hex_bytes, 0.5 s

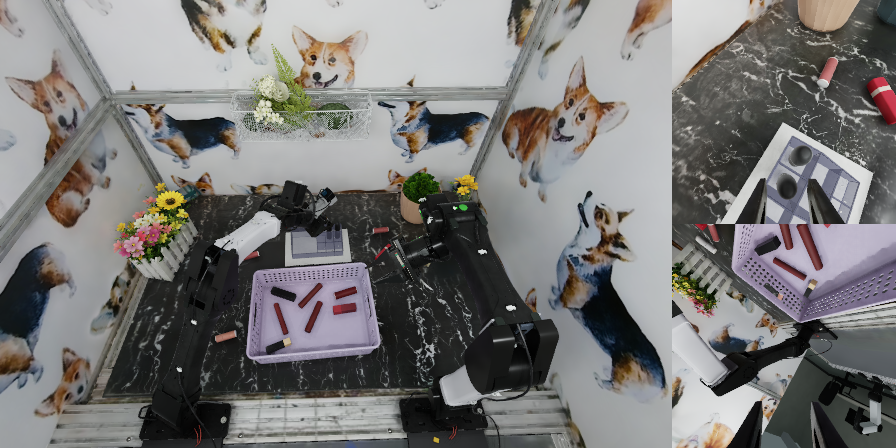R 87 611 365, -82 56 -10, 44 52 -74, 34. L -27 788 663, 63 65 43, 58 -3 -82, 29. Camera 889, 0 77 64, 100 0 0

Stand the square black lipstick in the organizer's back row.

800800800800800800A277349BA52375D4D5B19AFB
